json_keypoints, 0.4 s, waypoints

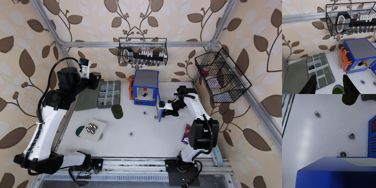R 284 -202 170, -5 62 -78, 100 8 0, 12. L 366 204 441, 90 -24 -36, -26 -97 1, 45. Camera -127 -61 895, 63 2 -78, 1 -100 -2
{"right": {"points": [289.7, -276.1, 263.7, 267.7, -203.0, 169.8, 299.5, -200.4, 169.7]}, "left": {"points": [257.6, 233.2, 484.3, 357.3, 172.8, 441.2, 374.0, 235.2, 440.8]}}

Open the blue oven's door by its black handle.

{"right": {"points": [292.0, -277.9, 260.4, 275.0, -201.8, 168.6, 294.9, -200.2, 168.5]}, "left": {"points": [257.6, 233.3, 483.9, 357.2, 172.8, 441.0, 374.0, 235.3, 440.6]}}
